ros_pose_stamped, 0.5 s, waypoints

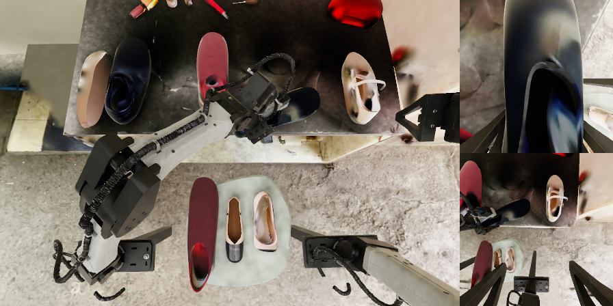R 275 -347 305, 43 3 -90, 3 -100 -2, 93. L 376 -97 29, 22 -42 -88, -89 -46 -1, 75. Camera 135 2 638, 23 -1 -97, -2 -100 1
right_pose: {position: {x: 0.2754, y: -0.3466, z: 0.3050}, orientation: {x: -0.975, y: -0.015, z: -0.219, w: 0.013}}
right_gripper: {position: 0.0926}
left_pose: {position: {x: 0.3755, y: -0.0972, z: 0.0290}, orientation: {x: 0.827, y: -0.507, z: 0.209, w: 0.124}}
left_gripper: {position: 0.0753}

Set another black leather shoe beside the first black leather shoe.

right_gripper: {position: 0.0928}
left_pose: {position: {x: 0.3754, y: -0.1004, z: 0.0561}, orientation: {x: 0.823, y: -0.509, z: 0.213, w: 0.131}}
left_gripper: {position: 0.0445}
